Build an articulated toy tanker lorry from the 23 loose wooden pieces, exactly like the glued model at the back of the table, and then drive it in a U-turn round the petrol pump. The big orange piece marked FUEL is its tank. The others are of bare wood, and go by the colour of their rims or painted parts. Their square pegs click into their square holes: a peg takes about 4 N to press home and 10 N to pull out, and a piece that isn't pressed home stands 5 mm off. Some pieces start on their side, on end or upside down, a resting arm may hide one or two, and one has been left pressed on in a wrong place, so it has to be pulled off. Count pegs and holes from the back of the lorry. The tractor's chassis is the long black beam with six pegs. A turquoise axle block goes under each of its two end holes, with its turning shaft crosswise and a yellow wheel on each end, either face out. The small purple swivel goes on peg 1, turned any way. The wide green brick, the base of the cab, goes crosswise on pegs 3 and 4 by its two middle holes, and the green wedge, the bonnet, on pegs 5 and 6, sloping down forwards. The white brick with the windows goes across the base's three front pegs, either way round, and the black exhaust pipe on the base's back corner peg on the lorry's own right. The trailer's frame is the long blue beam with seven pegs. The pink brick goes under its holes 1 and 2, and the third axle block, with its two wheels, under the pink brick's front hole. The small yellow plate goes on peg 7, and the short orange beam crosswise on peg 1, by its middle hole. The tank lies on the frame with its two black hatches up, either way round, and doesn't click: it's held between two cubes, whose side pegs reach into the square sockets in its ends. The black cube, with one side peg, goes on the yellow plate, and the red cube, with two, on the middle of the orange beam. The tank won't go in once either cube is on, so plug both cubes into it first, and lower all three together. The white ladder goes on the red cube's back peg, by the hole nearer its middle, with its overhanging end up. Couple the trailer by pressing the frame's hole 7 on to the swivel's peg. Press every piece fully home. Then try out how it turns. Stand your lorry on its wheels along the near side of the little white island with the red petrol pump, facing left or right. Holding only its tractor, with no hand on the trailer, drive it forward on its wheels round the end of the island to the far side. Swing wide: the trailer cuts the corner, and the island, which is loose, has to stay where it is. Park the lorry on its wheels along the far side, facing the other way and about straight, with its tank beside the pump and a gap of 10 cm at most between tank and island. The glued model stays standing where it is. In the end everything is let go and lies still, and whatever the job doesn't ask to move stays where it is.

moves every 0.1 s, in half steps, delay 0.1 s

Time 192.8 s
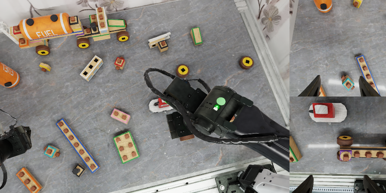C574 R532657273498600502597501523082 L407655269484587547595500532065

R433532477
R427530480500498500500
R422528481502498502500
R418528482502496502500
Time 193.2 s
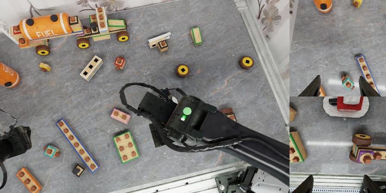C574 R521662268501600500596499528082 L407655269484587547595500532065

R416530480500494502500
R416530480500494502500
R419528478500494502500
R420528475500494500500
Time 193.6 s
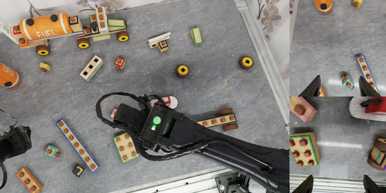C574 R508666265500600500595500532082 L407655269484587547595500532065

R418528474500494500500
R433524479
R443526482498498498500
R454526484
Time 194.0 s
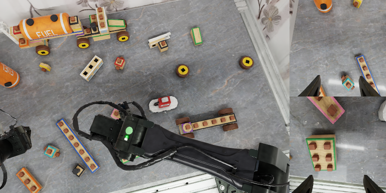C574 R495670262499600501593501537082 L407655269484587547595500532065

R458524485498498498500
R479522485
R486526487
R490528490
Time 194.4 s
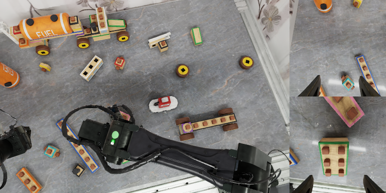C574 R488672261498600501593501538082 L407655269484587547595500532065

R488532491
R488532491
R490526492
R491524494
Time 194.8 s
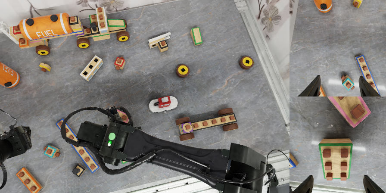C574 R487675260499600501593501538082 L407655269484587547595500532065

R495526495
R497532495
R499532494
R504530493
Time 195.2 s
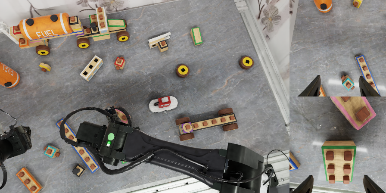C574 R485676260497600501593502538082 L407655269484587547595500532065

R508528491497498493500
R508526491497498493500
R510526492497498493500
R510522492497498493500
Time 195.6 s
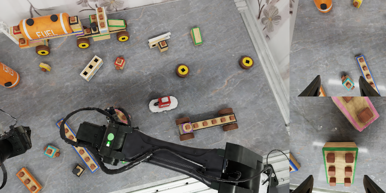C574 R485678260497600501593502538082 L407655269484587547595500532065

R506512493
R501502496
hold
hold
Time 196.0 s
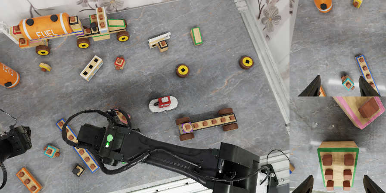C574 R486680259500600500592500538082 L407655269484587547595500532065

hold
R500512500
R500522500
R500526498
R500528500
R498526500
R496524499
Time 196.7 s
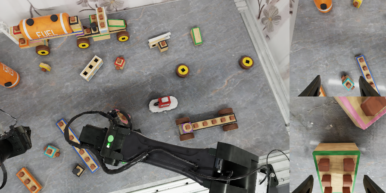C574 R487683259501600500592499538082 L407655269484587547595500532065

R496522499
R496522499
R496522499
R498518500
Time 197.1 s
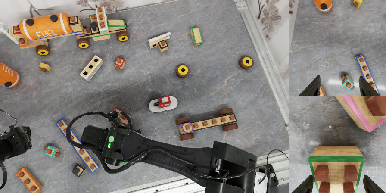C574 R487686259500600500592500538082 L407655269484587547595500532065

R498512500
R498508500
R498504500
R498504500
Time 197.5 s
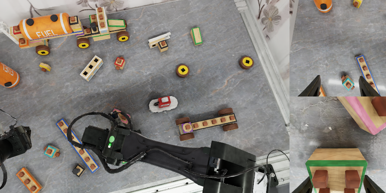C574 R487688259500600500592500538082 L407655269484587547595500532065

R500504498
R500504498
hold
hold
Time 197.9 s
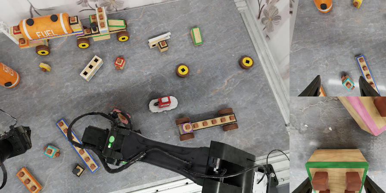C574 R486688259500600500592500538082 L407655269484587547595500532065

hold
R500500500500500500460
R500500500500500500460
R500500500500500500460
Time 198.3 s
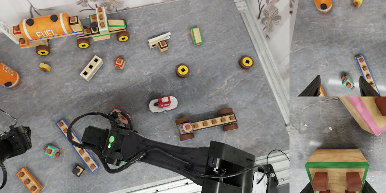C574 R486688259500600500592500538064 L407655269484587547595500532065

R502498500500500500460
R500498500500500500460
R500500500500500500460
hold
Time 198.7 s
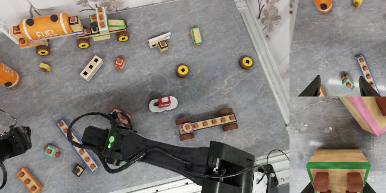C574 R486689259500600500592500538063 L407655269484587547595500532065

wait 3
R502482500
R502466500
R512438503500502500490
R521412507
R546388516501506504490
R568368525503508507490
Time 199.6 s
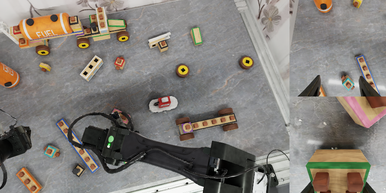C574 R489686258504600499592497538063 L407655269484587547595500532065

R584374530504508509490
R593398532503508505490
R596428529502506500490
R566454518
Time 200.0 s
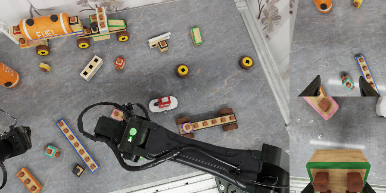C574 R500670262500600500594500534063 L407655269484587547595500532065

R565458520502502500490
R569454523503502503490
R586448527503504505490
R565450522503504505490
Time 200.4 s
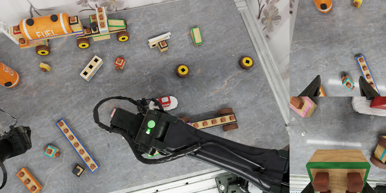C574 R510667264503600499595498531063 L407655269484587547595500532065

R567456523505502505490
R571466521503502505490
R587468523503502503490
R565464522505502505490
